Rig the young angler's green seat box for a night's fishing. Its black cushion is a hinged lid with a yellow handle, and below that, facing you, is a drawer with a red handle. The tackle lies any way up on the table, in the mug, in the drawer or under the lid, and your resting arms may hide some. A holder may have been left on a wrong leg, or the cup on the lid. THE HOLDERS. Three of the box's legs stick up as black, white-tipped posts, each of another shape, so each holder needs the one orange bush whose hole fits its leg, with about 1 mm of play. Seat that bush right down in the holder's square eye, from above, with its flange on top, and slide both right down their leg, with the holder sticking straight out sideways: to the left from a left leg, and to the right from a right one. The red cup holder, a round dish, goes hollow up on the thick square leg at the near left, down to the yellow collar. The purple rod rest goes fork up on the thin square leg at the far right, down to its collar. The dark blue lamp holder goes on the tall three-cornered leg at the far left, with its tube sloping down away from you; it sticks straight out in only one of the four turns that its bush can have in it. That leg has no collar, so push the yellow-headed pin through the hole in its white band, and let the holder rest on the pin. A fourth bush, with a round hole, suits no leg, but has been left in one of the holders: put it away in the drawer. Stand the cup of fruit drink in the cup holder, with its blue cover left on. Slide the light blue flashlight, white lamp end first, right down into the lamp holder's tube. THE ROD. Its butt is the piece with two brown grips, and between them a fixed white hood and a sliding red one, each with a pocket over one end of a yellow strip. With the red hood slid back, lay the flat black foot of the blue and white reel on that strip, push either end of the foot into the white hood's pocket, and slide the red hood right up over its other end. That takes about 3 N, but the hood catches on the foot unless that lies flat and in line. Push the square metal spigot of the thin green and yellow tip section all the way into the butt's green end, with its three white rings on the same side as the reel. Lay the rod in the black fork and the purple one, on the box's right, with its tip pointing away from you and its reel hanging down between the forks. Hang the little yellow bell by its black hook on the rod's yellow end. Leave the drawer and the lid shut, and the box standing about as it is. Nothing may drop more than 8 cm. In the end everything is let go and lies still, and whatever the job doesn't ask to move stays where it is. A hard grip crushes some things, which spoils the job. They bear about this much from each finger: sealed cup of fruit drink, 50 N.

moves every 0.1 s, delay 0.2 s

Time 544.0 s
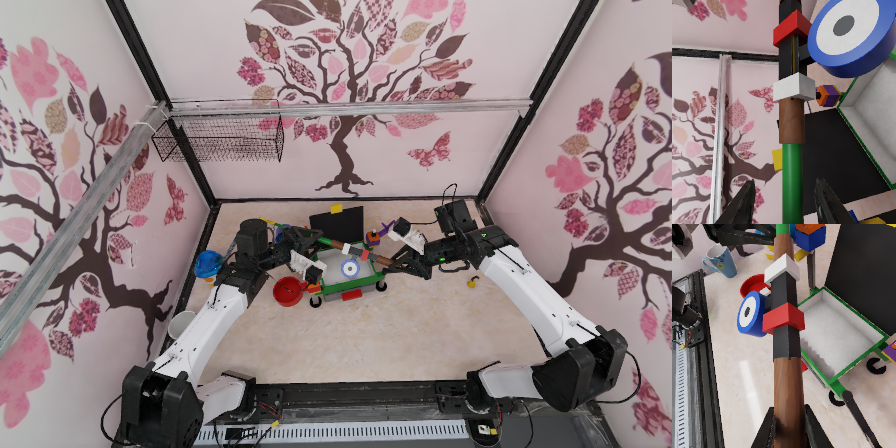C550 R536658347423562514531519593020 L489652361579526555483596479041

L466492479495499498500
L473490483495500497500
R512491497502502499490 L472489489492497494500
R524483495504503498490 L468491495488495492500
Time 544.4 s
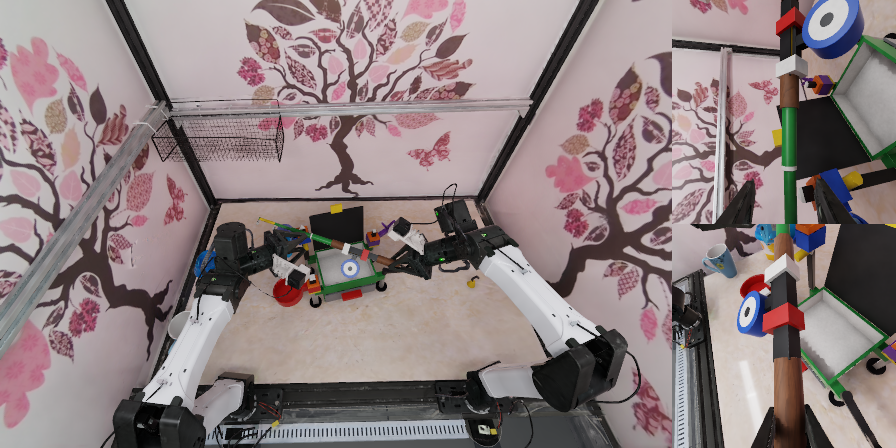C550 R536658347423562514531518593020 L478649356577527558484596476041

R526481493504504497490 L472495496488494492500
R531484486504505494490 L473496497487494492500
R533492479502506491490 L474499498485494491500
R538497477500508489490 L470499501485493490500
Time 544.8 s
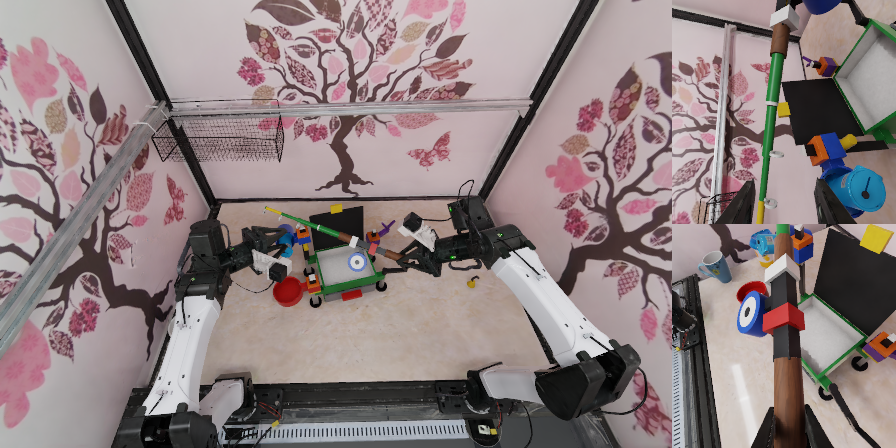C550 R541651347423560521535512593020 L468645357572528563491595469041

R542497477501511488490 L469499501485492490500
R543497477501511487490 L471498500486492490500
R544498476501512486490 L470496499486492491500
R544499477501512485490 L476495499488493492500
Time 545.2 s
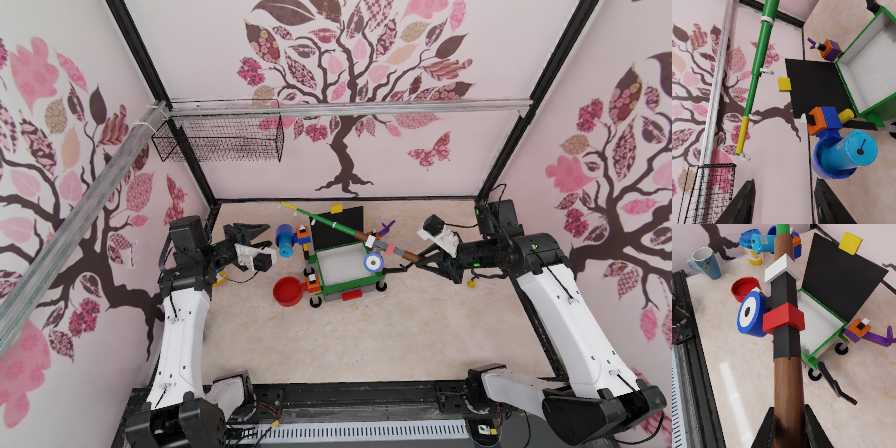C550 R551645341428563531543504590020 L457643359567530568501591458041

R544501477501513484490 L482496499490495493500
R539504480500512485490 L489498497492498493500
R539506482501514484490 L495500496494499494500
R540507485502516483490 L499502495496501495500
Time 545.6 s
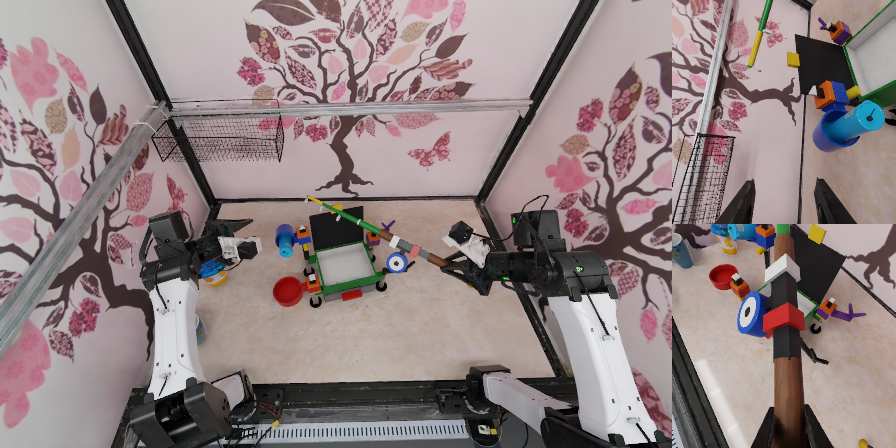C550 R563640334440566545554492584020 L448640360561534572509587452041

R535513493503518483490 L502502495497502496500
R529517500504519483490 L502501496498502496500
R522522508503518484490 L502501496498501496500
R519524517503519486490 L501501497498501496500
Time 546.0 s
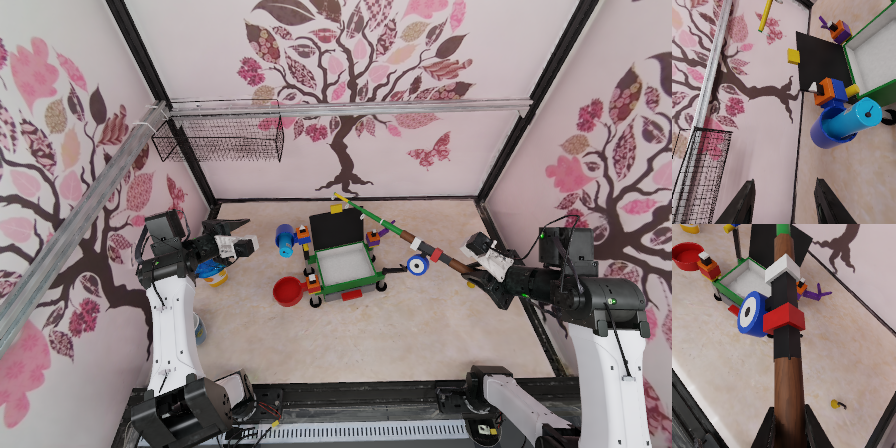C550 R573638329456568559563477574020 L447641360561535571511585449041

R517520523504520488490 L501501497498501497500
R515518527505521489490 L501501497
R512517528506521490490 L501502498
R510516529507521491490
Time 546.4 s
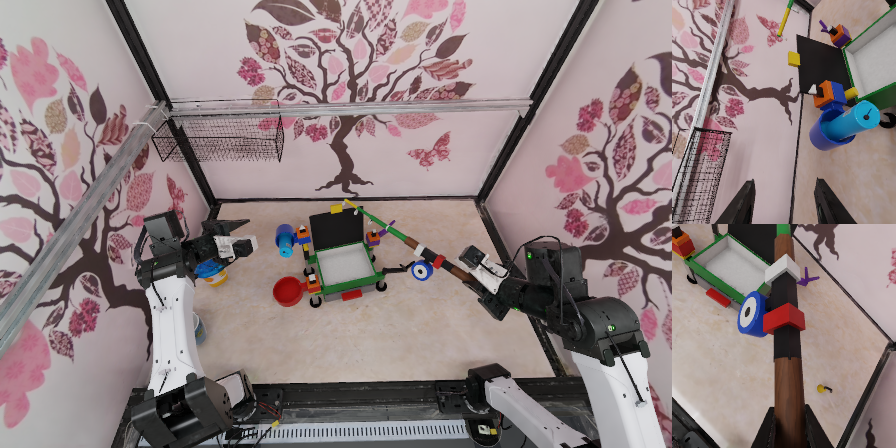C550 R574643328469570565565466568020 L447640359562534571513585448041

R507520533507522489490
R503523537507522488490
R498527541509523487490
R495529544512524487490
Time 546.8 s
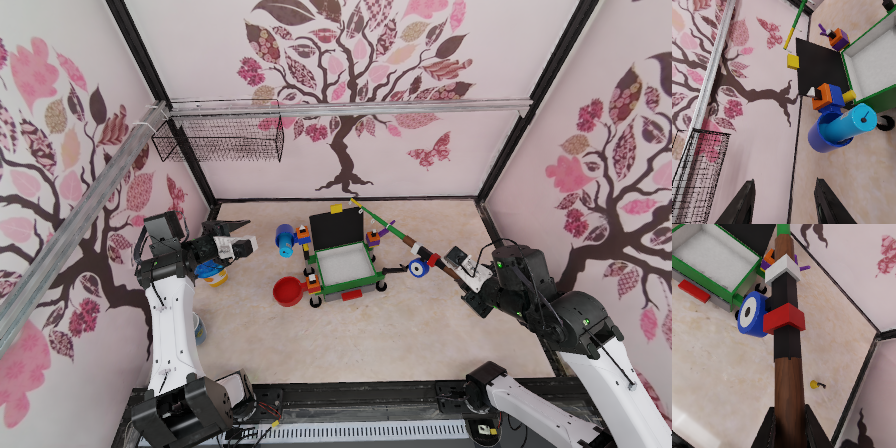C550 R573649333480570569568459561020 L447640359563534570513584448041

R500520535512521490490
R500519533512521490490
R497520536513521490490
R496520537514521490490
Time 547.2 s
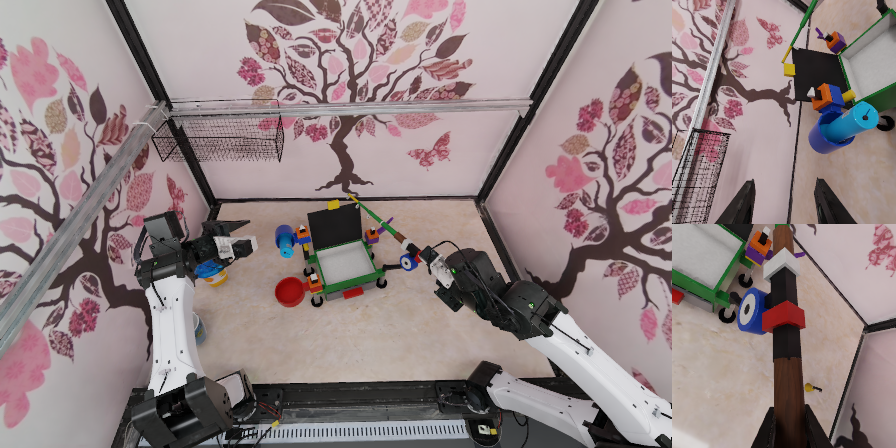C550 R567658340494568573569450553020 L447640359563534570513584448041

R492520541516521490490
R492519541517522491490
R498512534516520492490
R499510531517519493490
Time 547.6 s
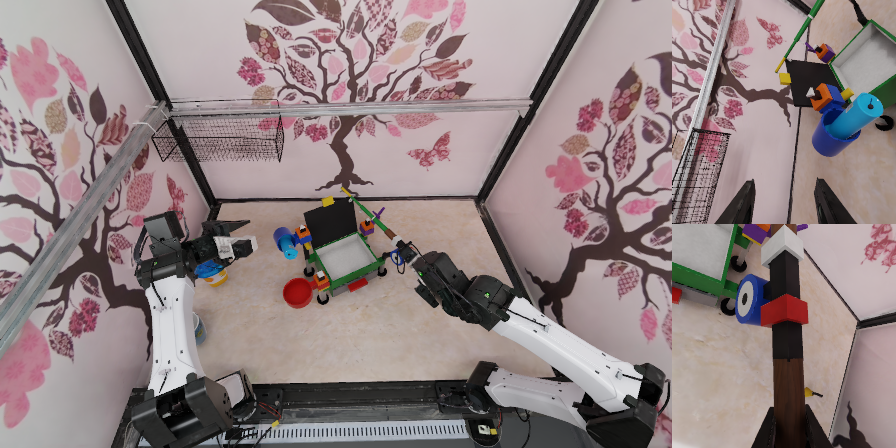C550 R562667347506566575568442546020 L447640359563534570513584448041

R501508528517518494490
R501509527516517493490
R502508520513513493490
R505507514511511494490
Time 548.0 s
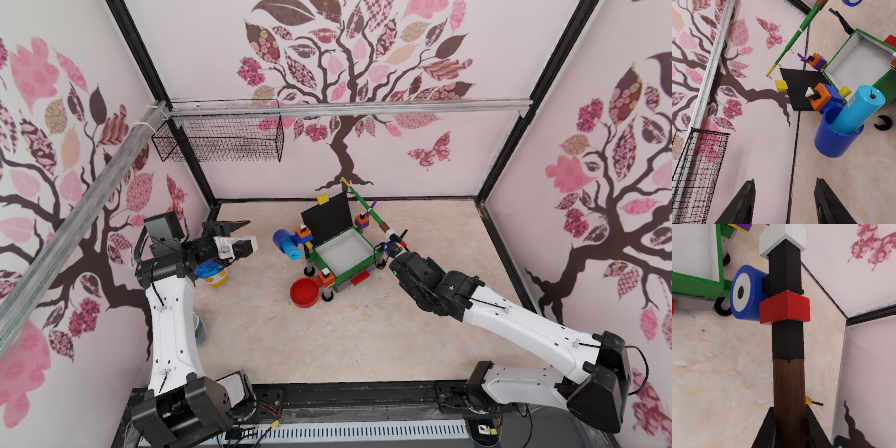C550 R558672355517560578569436534020 L447641359563534570513584447041

R508507510510511494490
R509509509509510494490
R510510507508510493490
R512510505507509493490
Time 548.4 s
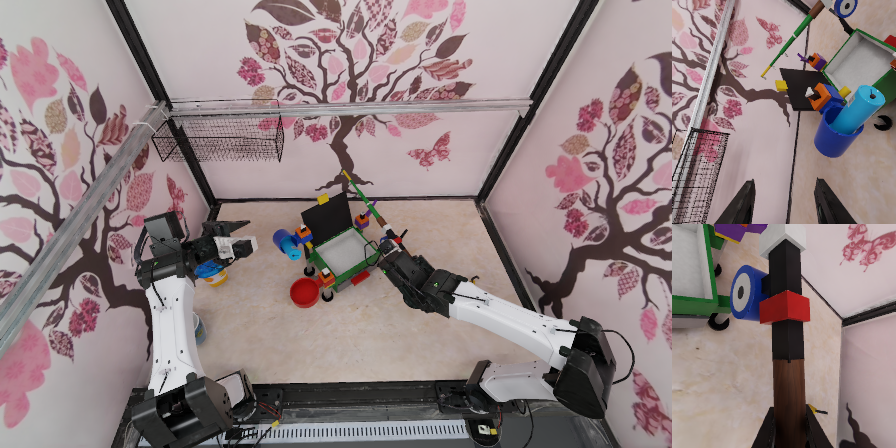C550 R555674359520556580571435528020 L447641359563534570513584447041

R512510503507508493490
R513511502507508493490
R513512502506507492490
R513508502506507492490
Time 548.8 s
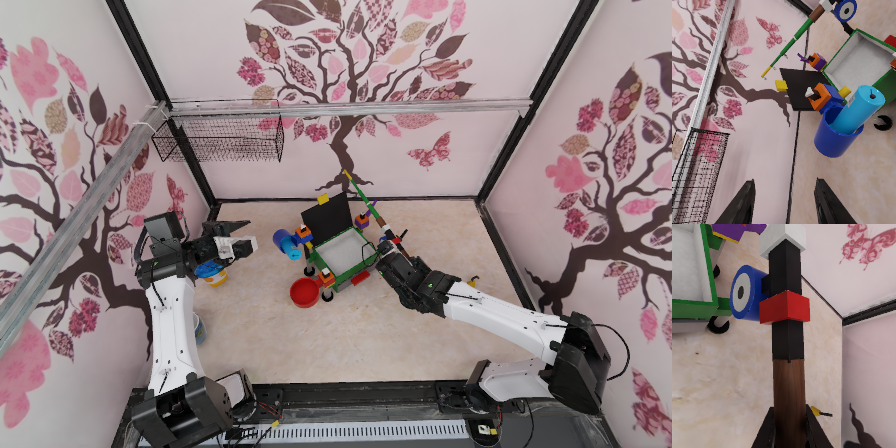C550 R554676360521555581571435526020 L447641359563534570513584447041

R513505502506507493490
R513503502506507492490
R514504502506507492490
R514504502505507492490
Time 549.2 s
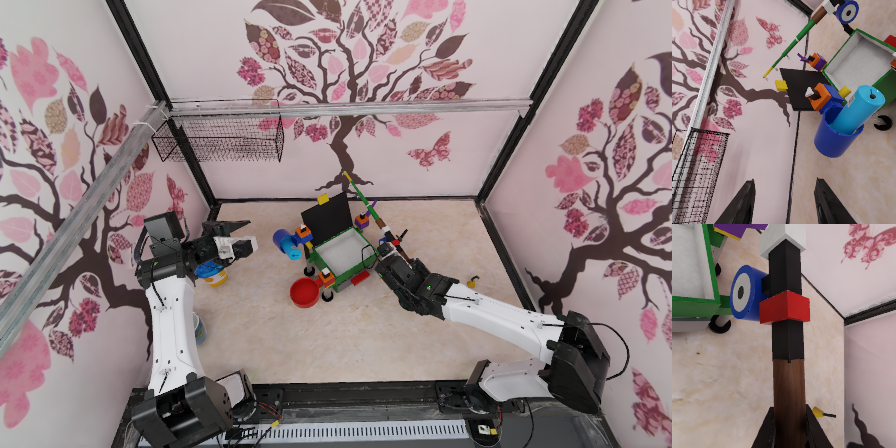C550 R554678360521555581572435525020 L447641359563534570513584447041

R514504501505507492490
R513502501505507492490
R511498501505506494490
R509495502504505496490
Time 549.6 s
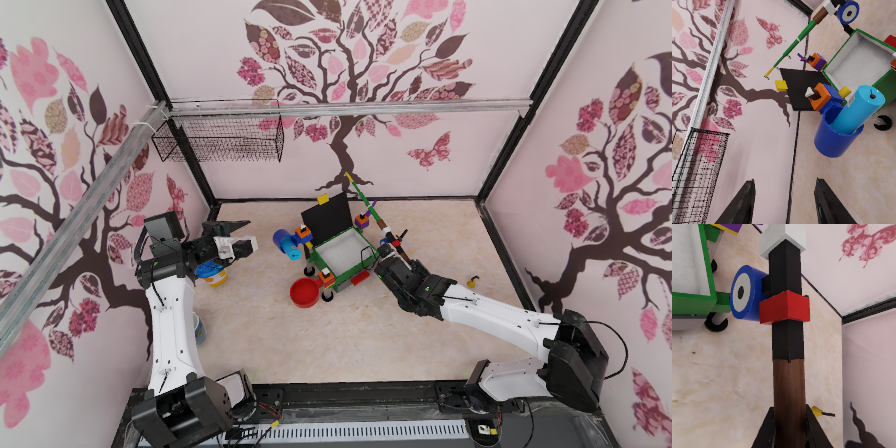C550 R555679360523554581571434524020 L447641359563534570513584447041

R507494502504504497490
R504496501502502498490
R502498501
hold
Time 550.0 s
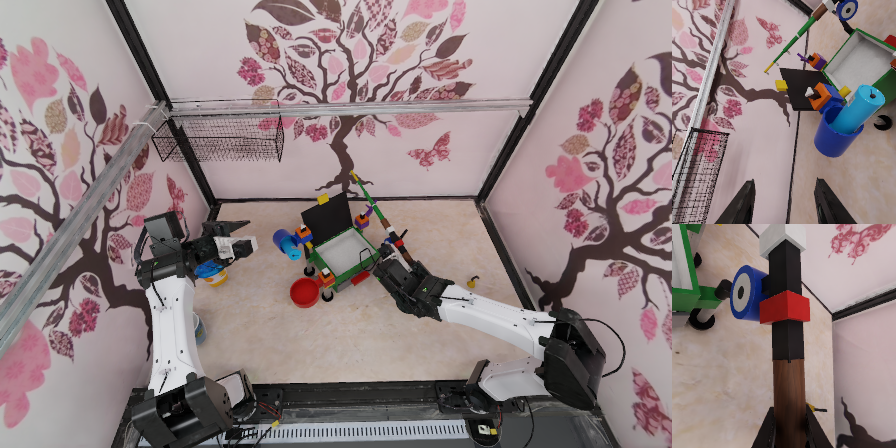C550 R557679360529549582568430518020 L447641359563534570513584447041

hold
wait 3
R499500500496502501490
R499501501493505501490
R501505501488510501490
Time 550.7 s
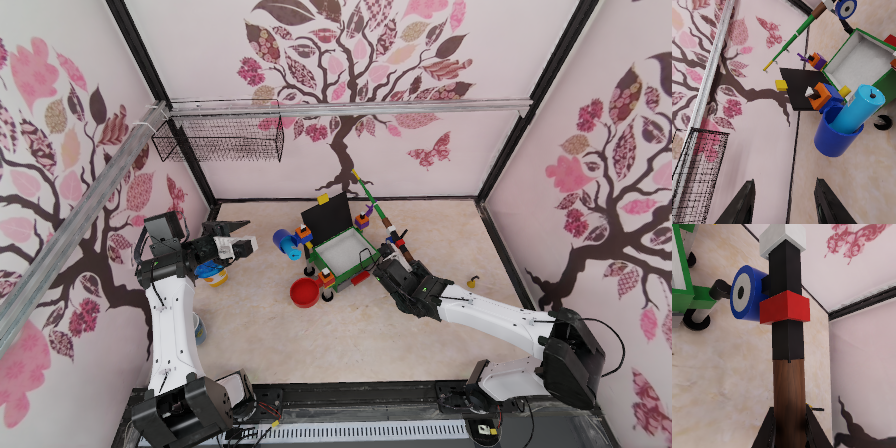C550 R558679360530549582568429517020 L447641359563534570513584447041

R505510500485514501490
R508517497484514501490
R510522492485513500490
R509523489488508500490
